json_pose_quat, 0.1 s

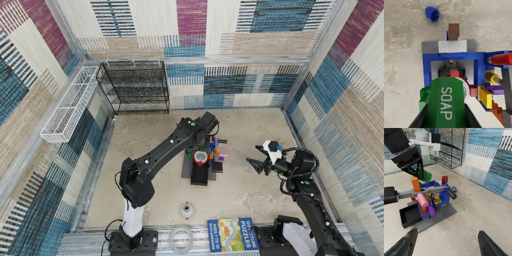R 280 -214 223, 66 73 -21, 74 -67 -1, 73. L 347 18 192, 36 -7 -93, -19 -98 0, 38. Camera -112 48 915, 62 0 -79, -3 -100 -2
{"right": {"position": [0.280, -0.214, 0.223], "rotation": [0.258, -0.711, -0.313, -0.575], "gripper": 0.073}, "left": {"position": [0.347, 0.018, 0.192], "rotation": [0.016, 0.978, -0.092, 0.185], "gripper": 0.038}}

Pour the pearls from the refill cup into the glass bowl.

{"right": {"rotation": [0.258, -0.711, -0.312, -0.575]}, "left": {"position": [0.366, 0.005, 0.195], "rotation": [0.026, 0.968, -0.090, 0.234], "gripper": 0.000}}
